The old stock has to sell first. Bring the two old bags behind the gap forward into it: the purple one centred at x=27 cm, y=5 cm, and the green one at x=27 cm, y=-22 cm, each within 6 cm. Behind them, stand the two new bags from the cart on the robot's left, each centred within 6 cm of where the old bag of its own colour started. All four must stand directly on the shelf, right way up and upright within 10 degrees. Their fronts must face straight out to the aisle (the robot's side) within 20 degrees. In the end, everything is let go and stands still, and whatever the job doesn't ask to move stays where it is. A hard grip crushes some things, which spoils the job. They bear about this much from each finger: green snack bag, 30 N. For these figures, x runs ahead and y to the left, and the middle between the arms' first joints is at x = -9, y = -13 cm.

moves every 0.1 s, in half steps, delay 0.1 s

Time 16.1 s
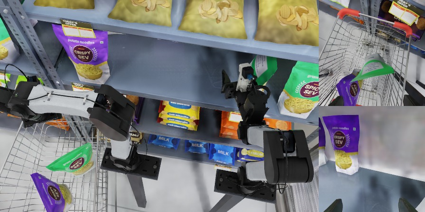C563 R563728405477501597597501523067 L406736359490593536596499529071

R402490617519442510500 L418564378504492501500
R411492620517442510500 L427568374506492503500
R421488623518446512500 L441576372506490503495
R431486624518448512500 L449582371508490503495
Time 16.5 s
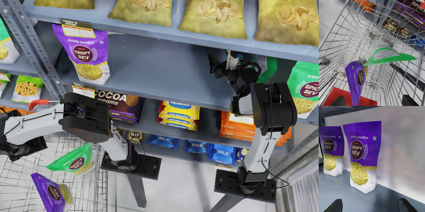C563 R551729429454490588589502546067 L394750337490594534592495540068

R437488625517454510505 L464596380508490501495
R446486626515458508505 L473606385508490501500
R449484622510466503500 L482610406508492501500
R453484617506474499500 L490610425510492499500
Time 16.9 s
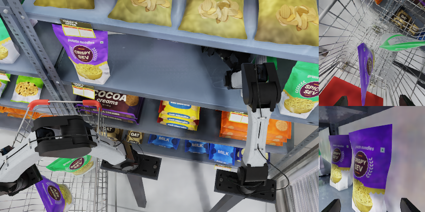C563 R543728453438479575577502564072 L389768315489593535587492549062

R455476588503482496500 L494590454510496499500
R456474562501488494500 L496572472508496499500
R465478529501492496500 L490538487506498503500
R471482508505492495500 L493516495506500503500
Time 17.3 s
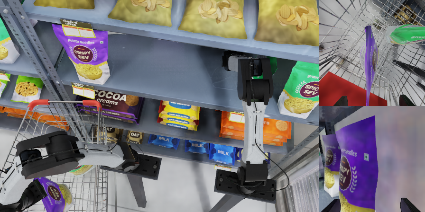C563 R540727469433481572573504568072 L389783307491593536584488552062

R473494497505494495500 L494504499506500503500
R477498497503494496500 L492502499504500503500
R477498497503494496500 L492502499504500503500
R477498497503494496500 L492502499504500503500
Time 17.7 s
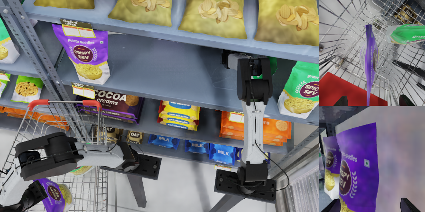C563 R539726470433481572572504569072 L389784307491593537584488552062

R481498496504496498500 L492502497
R488498498 L492500497
R496500499 L492496497
L494496497
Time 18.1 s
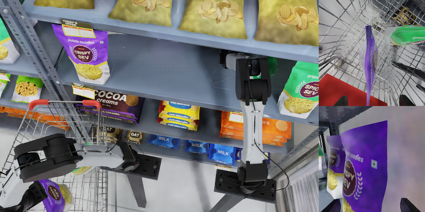C563 R536726470431481570571502571072 L389785307490592539584487552062

L496498499
R502496500
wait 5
R492494513 L500500500500500500495
R479490527502504500500 L500500498500500500495
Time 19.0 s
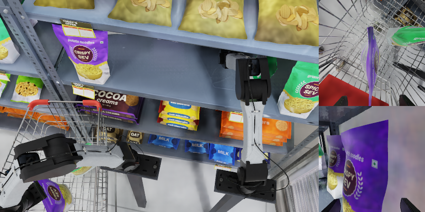C563 R536725470431481570571501571072 L388785307490592539585488552061

R463490539 L500500498500500500494
R451498545 L502500500500500500494
R452504547 L502500500500500500494
R456506546 L502500500500500500494
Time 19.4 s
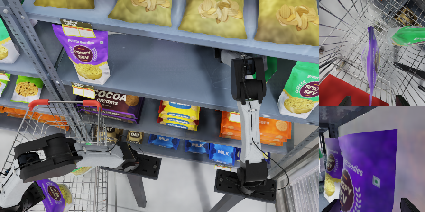C563 R529723476430480569570500571072 L388785307489592538585488552052

R469506524 L502528502502498500494
R476506501 L502556504502498500494
R482504468498504496500 L513590510504498498494
R483506444493504493500 L527608519505498493494
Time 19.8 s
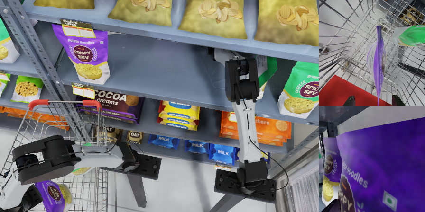C563 R523725478430481569570501571072 L385789305485592537585493552044

R483488430493504491495 L534614526507498489494
R476448426501504492495 L534612528507498489494
R467434430505500493494 L530594528507498491494
R459442433503498494494 L530578530507500491500
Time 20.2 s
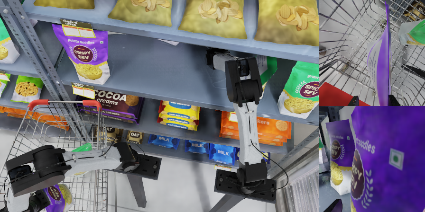C563 R520731469430491571571504570067 L386808306485592537585493552035

R484454470503496496494 L526546527505500491494
R511462507504498498494 L521522522503498492494
R516468518502500500494 L516506518503498494494
R510468519504500501494 L516506516503498494494
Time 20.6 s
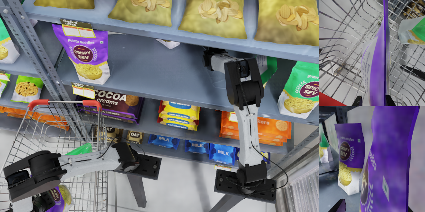C563 R517727465429492570570502571058 L388815307486592538585491552027

R507488511502502500494 L516506516503498494494
R505500507498500500494 L514506516503498496494
R507510505496500499494 L512504517501500496494
R506510503496500499494 L510502513501500496494
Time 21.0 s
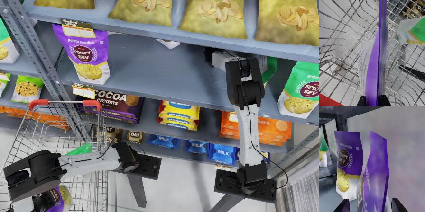C563 R517723466429490570570500571050 L389815307487591538584490553019

R506508503498500498494 L507502511501500496494
R506508503498500500494 L507502509502502498494
R506506503498500500494 L507502509502502498495
R504506503498502500494 L505502509502502498507
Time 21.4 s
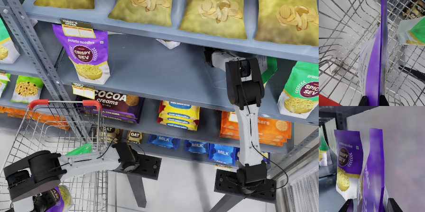C563 R517724467429491570570501571041 L389815308487591538584490553017

R504500501500502500494 L505502509
R502498500500500500494 L505502507
R500498500500500500494 L505502507
R498500500500500500494 L505502507
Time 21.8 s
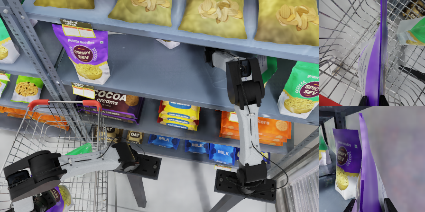C563 R518724467429491570571501571032 L389815308487591538584490553016

R498498498500500500494 L505502507
R498498498500500500494 L505502507
R498498498500500500494 L505502507
R498498498500500500494 L505502507
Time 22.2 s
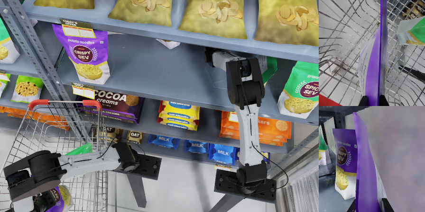C563 R518724467429491570571501571027 L389815308487591538584490553016

R498498498500500500494 L505502507
R498498498500500500494 L505502507
R498498498500500500495 L505502507
R498498498500500500507 L505502507
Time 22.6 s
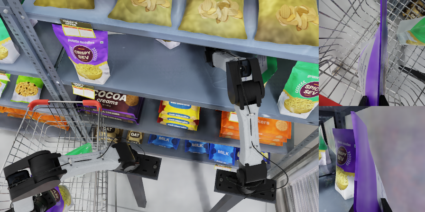C563 R518724467429491570571501571025 L389815308487591538584490553016

L505502507
L505502507
L505502507
L505502507
L505502507
L505502507
L505502507
L505502507
R500484500500500500490 L505476507500502498490
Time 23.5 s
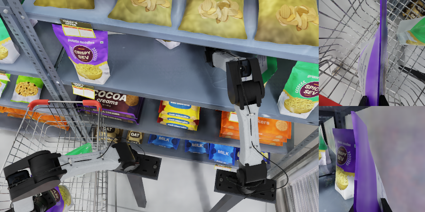C563 R518724467429491570571501571024 L389815308487591538584490553016

R500472498 L505452505
R496472482500494500477 L504402503496500499485
R492474469502490502478 L491356493491500505486
R484478440504480501479 L465312480484498516486
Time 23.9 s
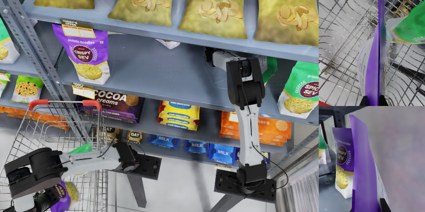C563 R518724467429493570571501571023 L396811311496592540583481552015

R479482416502472504490 L446294473477500525490
R472484395502462504490 L455292478475502525490
R467486383500456502490 L466298484473504522490
R466484377500452502490 L470298488467506524490
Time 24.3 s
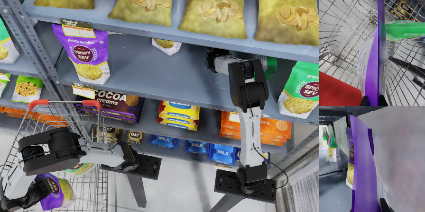C563 R517725456423492564564501577022 L395783311496594533584486552015

R466484375498448502490 L471292492463510529490
R466482377498448502490 L482292504462518531490
R468480379498450502490 L496294517460524531490
R471478381499454504490 L517310538462534531490
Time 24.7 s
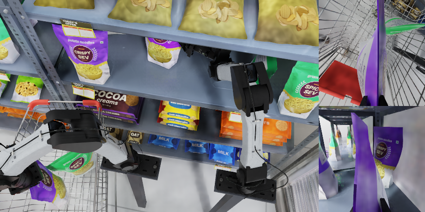C563 R514725440412492547547501588022 L397756315494598520589496545015

R471476383499458504490 L533322554462542531490
R472476393499464504490 L548344573468552530490
R474474405498470502490 L557360585472558530490
R480472426498478502490 L567384598480562531490
